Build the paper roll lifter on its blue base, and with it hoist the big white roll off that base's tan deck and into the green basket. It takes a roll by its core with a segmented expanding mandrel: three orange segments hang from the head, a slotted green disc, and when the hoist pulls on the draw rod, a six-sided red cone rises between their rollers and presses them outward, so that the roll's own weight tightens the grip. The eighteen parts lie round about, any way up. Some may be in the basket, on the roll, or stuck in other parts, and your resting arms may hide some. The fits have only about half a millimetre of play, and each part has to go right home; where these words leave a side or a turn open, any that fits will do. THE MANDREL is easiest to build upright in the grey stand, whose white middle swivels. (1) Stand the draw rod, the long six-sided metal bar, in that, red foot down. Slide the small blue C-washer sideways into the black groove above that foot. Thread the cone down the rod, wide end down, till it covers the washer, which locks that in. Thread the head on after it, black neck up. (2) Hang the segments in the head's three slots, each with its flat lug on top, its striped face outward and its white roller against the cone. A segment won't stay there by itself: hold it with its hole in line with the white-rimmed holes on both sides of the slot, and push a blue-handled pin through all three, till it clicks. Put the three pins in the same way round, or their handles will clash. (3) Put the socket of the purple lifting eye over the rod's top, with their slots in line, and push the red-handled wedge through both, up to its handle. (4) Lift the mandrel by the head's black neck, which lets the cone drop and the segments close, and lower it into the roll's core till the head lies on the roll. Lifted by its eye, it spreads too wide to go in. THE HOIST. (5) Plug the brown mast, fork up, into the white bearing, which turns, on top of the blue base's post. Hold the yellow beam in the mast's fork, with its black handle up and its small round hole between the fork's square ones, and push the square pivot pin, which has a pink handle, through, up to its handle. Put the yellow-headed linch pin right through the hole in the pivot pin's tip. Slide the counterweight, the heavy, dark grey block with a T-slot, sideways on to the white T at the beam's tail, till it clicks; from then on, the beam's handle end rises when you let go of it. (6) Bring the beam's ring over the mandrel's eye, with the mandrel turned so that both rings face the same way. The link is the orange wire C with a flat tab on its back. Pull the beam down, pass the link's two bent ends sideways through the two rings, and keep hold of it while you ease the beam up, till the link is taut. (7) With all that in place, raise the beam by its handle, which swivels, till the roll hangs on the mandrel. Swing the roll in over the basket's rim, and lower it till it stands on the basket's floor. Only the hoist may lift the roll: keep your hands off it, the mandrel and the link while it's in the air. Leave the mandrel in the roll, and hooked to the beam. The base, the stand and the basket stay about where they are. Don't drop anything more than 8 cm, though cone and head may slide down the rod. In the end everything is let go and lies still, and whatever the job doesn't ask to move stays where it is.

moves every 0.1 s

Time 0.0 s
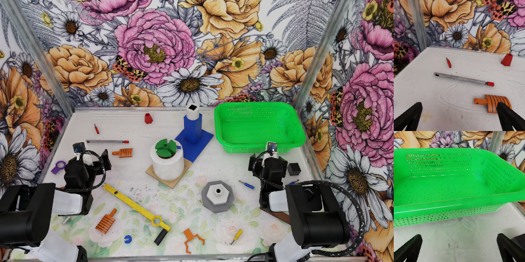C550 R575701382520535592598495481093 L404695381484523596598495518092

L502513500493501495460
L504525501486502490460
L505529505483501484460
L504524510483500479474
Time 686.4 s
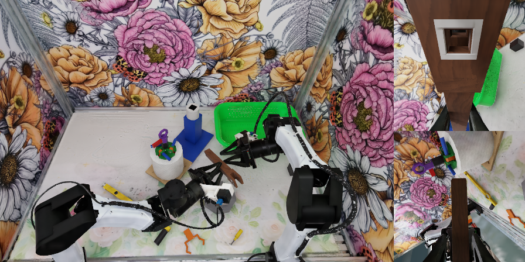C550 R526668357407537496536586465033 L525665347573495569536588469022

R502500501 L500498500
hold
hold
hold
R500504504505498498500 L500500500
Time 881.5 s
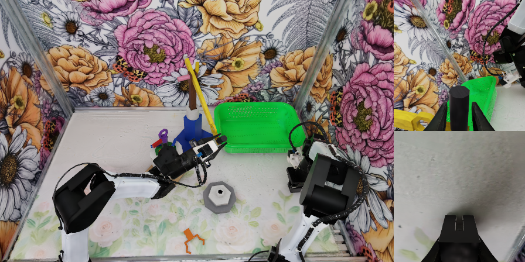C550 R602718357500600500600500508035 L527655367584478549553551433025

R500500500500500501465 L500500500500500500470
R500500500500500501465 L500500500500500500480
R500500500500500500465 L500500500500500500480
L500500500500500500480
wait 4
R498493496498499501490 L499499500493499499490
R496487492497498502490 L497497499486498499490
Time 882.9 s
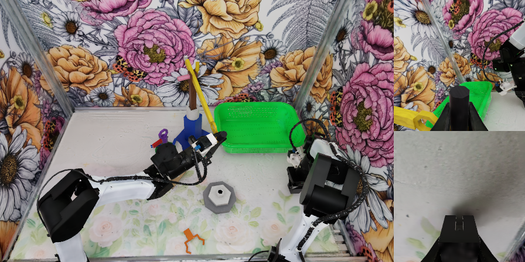C550 R601715355497600495600504508036 L525646364582479553557538427020

R498475510507497501490 L475466485485501488490
R498475513510496500490 L469468485490500488490
R498475515511495499490 L463467485494499487490
R498473517513495498490 L459466485497498487490
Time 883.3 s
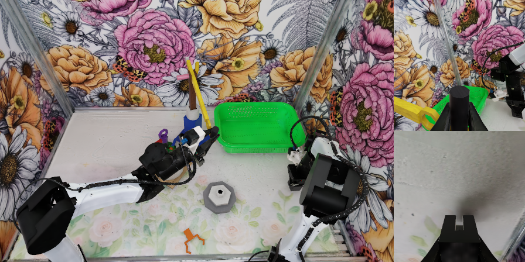C550 R600713357496600497599504510036 L520639360580477556560525424020

R499474516512495498490 L466471489499499489490
R497476515513494498490 L462476490500498490490
R494479512512493499490 L455480491501497490490
R493482510511493499490 L454481492502496490490
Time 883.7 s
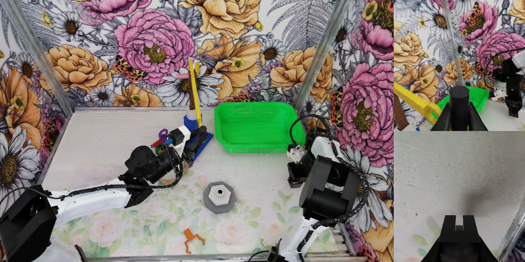C550 R600710359497600502599503514036 L509635358576475559564519426020

R491481511512492500490 L451483495502495489490
R490480512513491500490 L450486498502493489490
R491480514514491499490 L452487499502493489490
R490477516516489498490 L450488503501492489490
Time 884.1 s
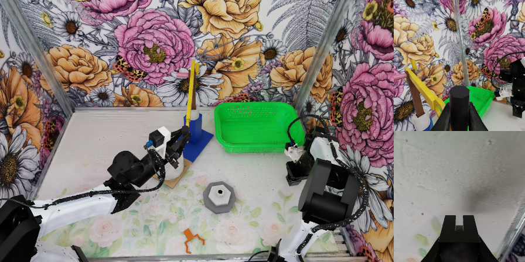C550 R598709360496600506598502519036 L499635358572471563568515429020

R490475518518488498490 L449490507500490489490
R491476518517488498490 L452491507500490490490
R489474520519487498490 L450493512499488489490
R488474520520486498490 L448496516498487489490
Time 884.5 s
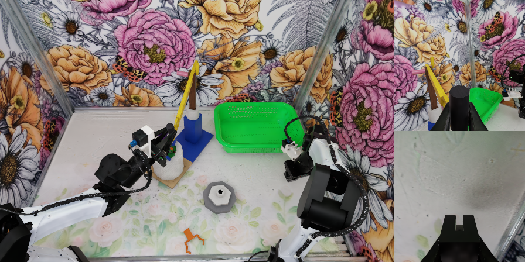C550 R596705362496599516596499529036 L486635360565468569575510434020

R487474519519486498490 L451497516498486490490
R487472520520485497490 L450499520496485490490
R486470522521485497490 L450501523495484490490
R487472521521486497490 L453502522495485491490
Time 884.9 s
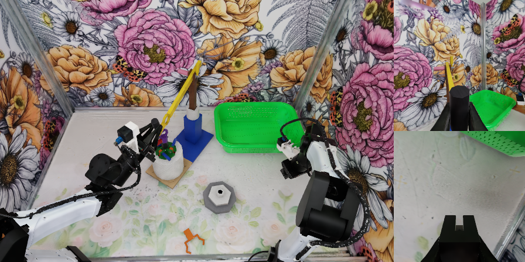C550 R592702364495597525591494540036 L475635365555466576582503442020

R486470521522485496490 L452504527494484491490
R485469522523484496490 L453505531494483491490
R487470521521485496490 L460505527494485493490
R485467523523484496490 L466504527495488494490
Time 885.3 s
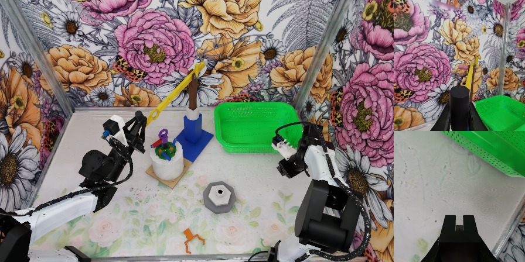C550 R588698366494594533586488550036 L463635373540466585589495455020

R484465524525482495490 L469503526495490495490
R481463525527480494490 L472501525496491495490
R480459527529479494490 L477500520497493496490
R480457530530479494490 L486499511498496497490
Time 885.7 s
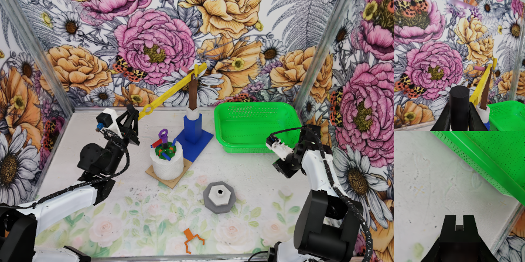C550 R584694368491590544576478561036 L455635380531467589593490464020

R480455532530479493490 L491499505499497498490
R479453533531479493490 L494499502
R479451534531479492490 L494499502
R480444536533480492490 L495499501
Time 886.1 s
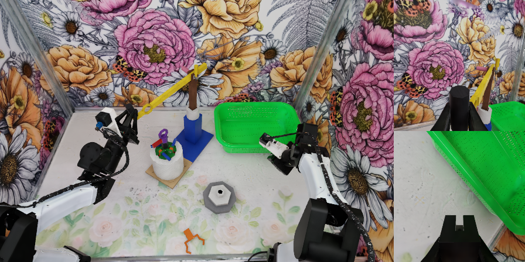C550 R578689372486583554564465569036 L455636380530467589593489464020

R480436539535480491490 L495499501
R485440534532484493490 L496499501
R483438534532484493490 L496498501
R482435535533483493490 L497498500
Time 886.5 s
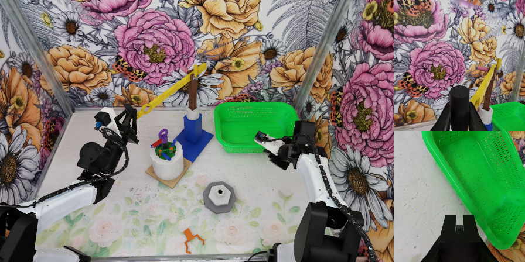C550 R574684377482577562552454572036 L454636381529467590593489465020

R478431537535481492490 L498498500
R482434533532485493490 L499498499
R482430535534484493490 L500498499
R480426537535484492490
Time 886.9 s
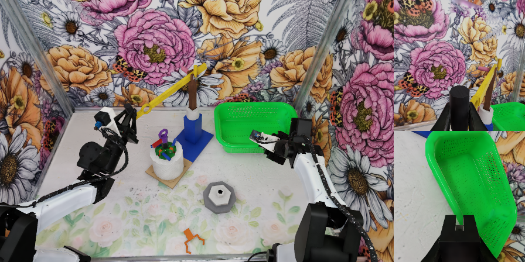C550 R570680381478570567540444572036 L454636381529467590593489465020

R484431533533486494490
R481428535534485494490
R479427535535484493490
R482432532531486494490
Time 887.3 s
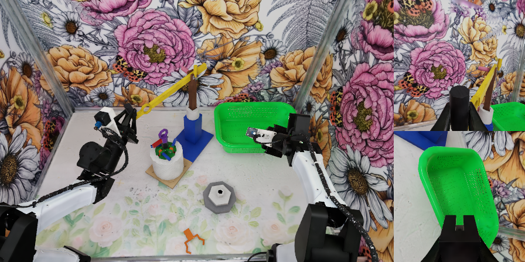C550 R565673386473563573530433568036 L454636381529467590593489466020

R479428534533485494490
R477426535535484493490
R480431530532487494490
R477427531534486494490
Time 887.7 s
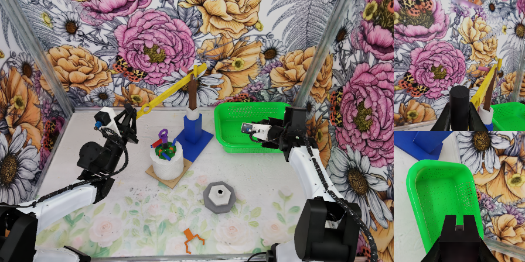C550 R561668391468557576520426564036 L453636381529467590593489466020

R483432525531489496490
R480426529534487495490
R484431524531489496490
R478425528534487495490
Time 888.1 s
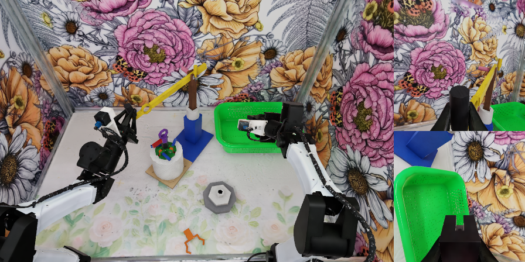C550 R557664396464551578512419558036 L453636381529468590593489466020

R482429522531489496490
R477423525534487495490
R481428520532490496490
R477422524535488495490
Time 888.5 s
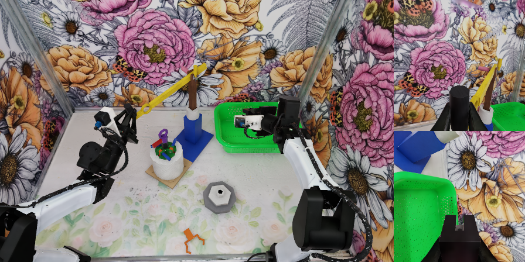C550 R552659401459545580505414551036 L453636381529468590593489466020

R481428518532490497490
R477422521535488496490
R482426516532490497490
R485429513530492498490
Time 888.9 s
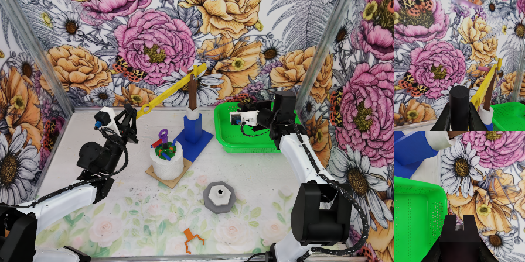C550 R548655405455540580499410544036 L453636381529468590593489466020

R481424514533490497490
R483428512531491498490
R485430511530492498490
R480425511533491497490
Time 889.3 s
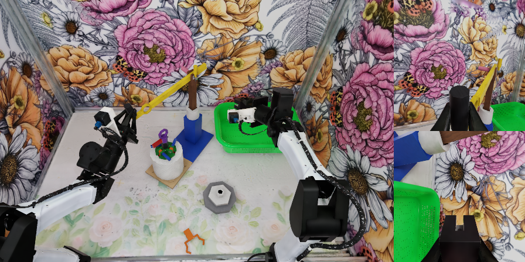C550 R545653407452536580495408539036 L453636381529468590593489466020

R483427509531492498490
R485428508530493499490
R480423510533491498490
R484426508532492498490
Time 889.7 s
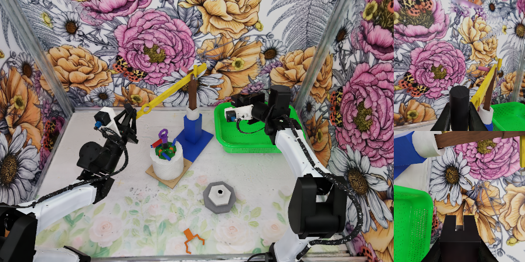C550 R542650409450533580492406533036 L453636381529468590593489466020

R486428507530493499490
R480424506533491498490
R483426505532492499490
R485428504531493499490
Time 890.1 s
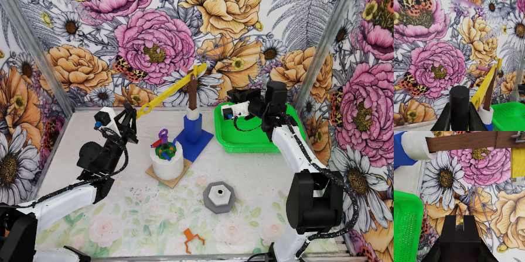C550 R538647412446528580488404525036 L453636381529468590593489466020

R480424505533491498490
R484426504532493499490
R487427503531494500490
R491432498528495501490
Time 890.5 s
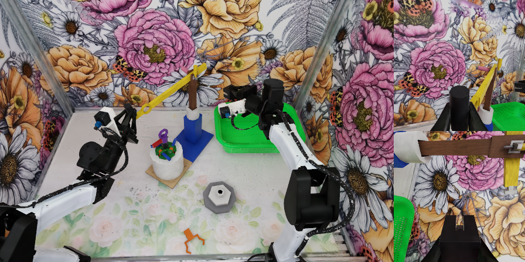C550 R535645414443524579485403519036 L453636381529468590593489466020

R485431501529493499490
R478430505530492498490
R477431505530492498490
R479433505529494499490
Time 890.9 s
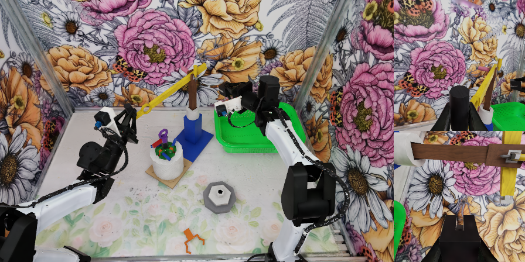C550 R530644417440522577482403514036 L453636381529468590593489466020

R484434505528496500490
R487432507528498501490
R490432505527499502490
R492431504527499502490
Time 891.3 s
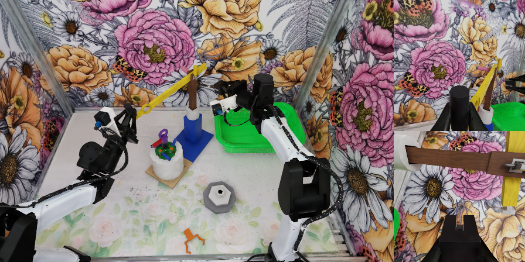C550 R527644419439521576480403512036 L453636381529468590593489466020

R493429503527499502490
R493428503527499503490
R492429502527499503490
R491430501526498503490
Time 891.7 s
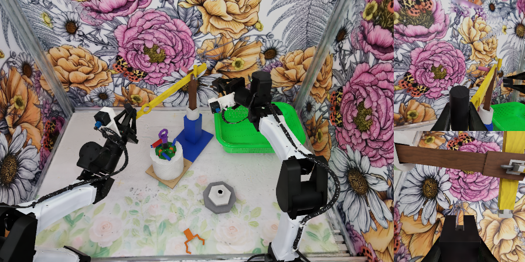C550 R525642421438520576480402509036 L453636381529468590593489466020

R493432500526499503490
R496433498525499503490
R498434496525499503490
R499434496525499503490
R499434496525499503490
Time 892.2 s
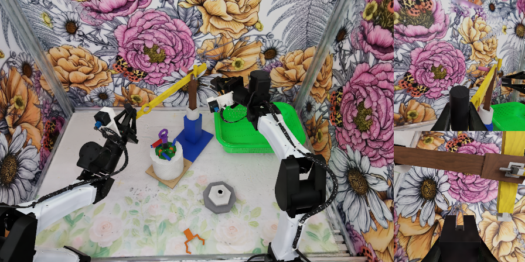C550 R524641422438519576480402508036 L453636381529468590593489466020

R499434496525499503490
R499436496524499503490
R499443496522499503490
R499453495518499503490
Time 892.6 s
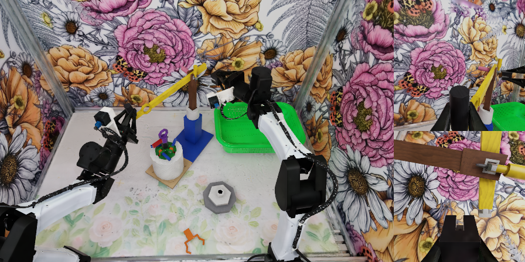C550 R524634422438511577481402499036 L453636381529468590593489466020

R499462494515499502490
R499469494512500502490
R500473494510500502490
R500480496508500501490
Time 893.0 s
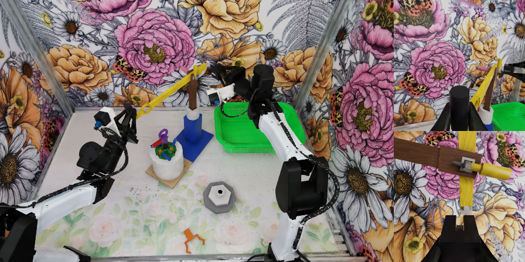C550 R523627421437503578482402489036 L453636381529468590593489466020

R500490498504500501490
hold
R500507503
R500509503
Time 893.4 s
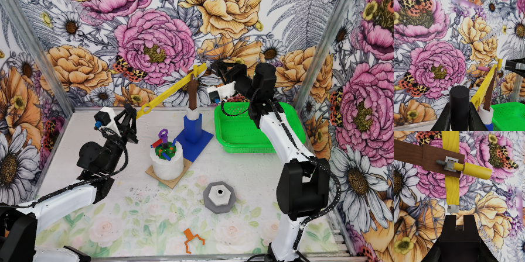C550 R523623420437499577483403485036 L453636381529468590593489466020

R500508503
R500508503
R500508503
R500508503
R500508503
R500508503
R500508503
R500507503
R503505507499506500490
R506501512500512500490
R505502514500515500490
R504504514500514500490
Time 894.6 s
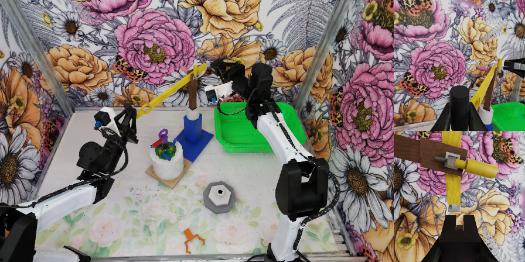C550 R523623422443499582482403487036 L453636381529468590593489466020

R500505511500510500490
R499505509500507500490
R497504507500504500490
R496503505
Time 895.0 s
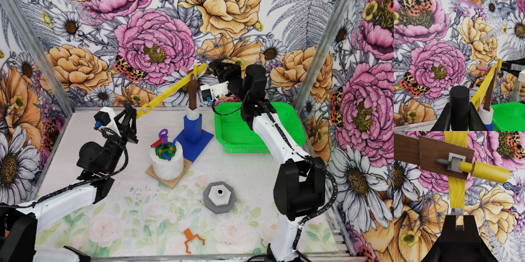C550 R521625423447500585481402489036 L453635381529467590593489466020

R498501505
R500500504
R502500504
R503499504
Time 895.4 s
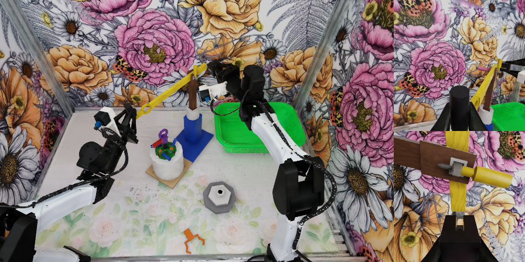C550 R520625423447501585481402489036 L453635381529467590593489466020

R502500504
R502500505
R501500505
R501498505
R500495504
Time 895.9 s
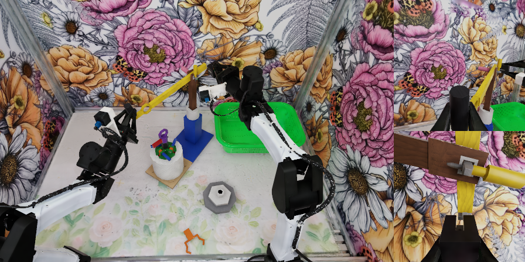C550 R520628424448502585481402491036 L453635381529467590593489466020

R500492503
R499491503
R499491502
R499492502
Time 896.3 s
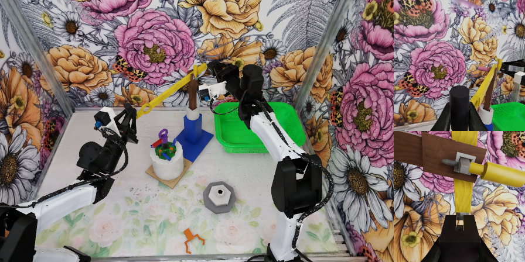C550 R520627425448501586481402490036 L453635381529467590593489466020

R499494501
R499495501
R499496501
R499496501
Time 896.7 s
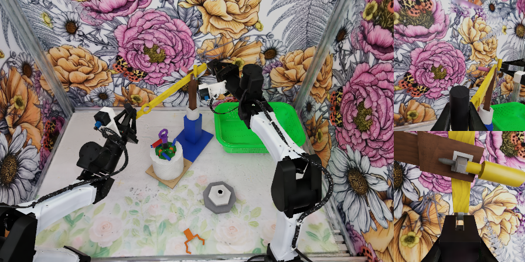C550 R520626425448501586481402489036 L453635381529467590593489466020

R499497500
R500498500
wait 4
L503498499501504501490
L506495498503509501490
L504495499503509501490
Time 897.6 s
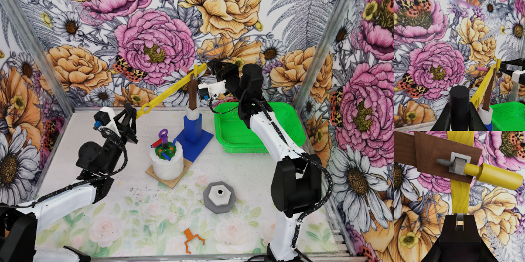C550 R520626425448500586481402489036 L454635381531467589593489464020

L503496501502508501490
L502497503501507500490
L500497505501507499490
L499498506500506499490
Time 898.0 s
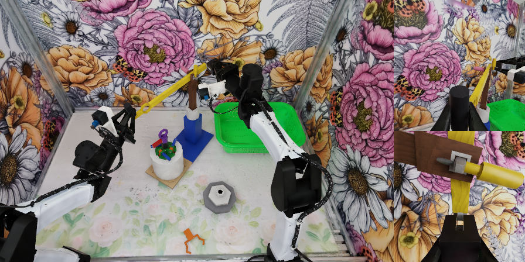C550 R520626425448500586481402489036 L453635381537466587590492458020

L499498508500505499490
L500499508500505499490
L499500510500505499490
L499500510499505499490
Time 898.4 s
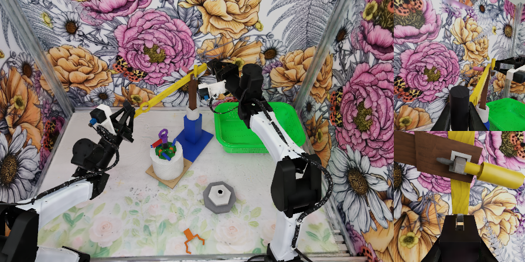C550 R520626425448500586481402489036 L452635382540466585589492455020

L499501510499505499490
L499501509499505499490
L499502510498505499490
L498503511498504499490
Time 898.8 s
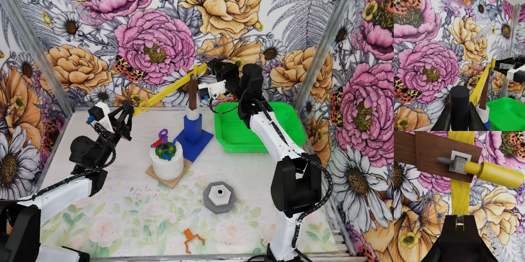C550 R520626425448500586481402489036 L451635384542467584588492453020

L497503511498503499490
L496503511498502499490
L495503511
L493503512498500498490
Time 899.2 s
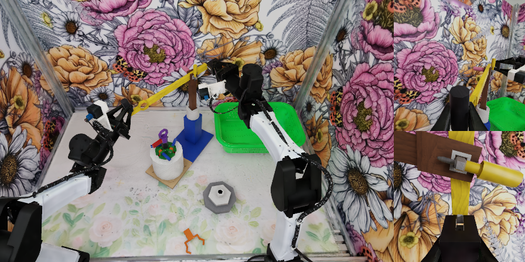C550 R520626425448500586481402489036 L450635385544467584587491451020

L492503512498499498490
L494503511
L496503509
L496503508
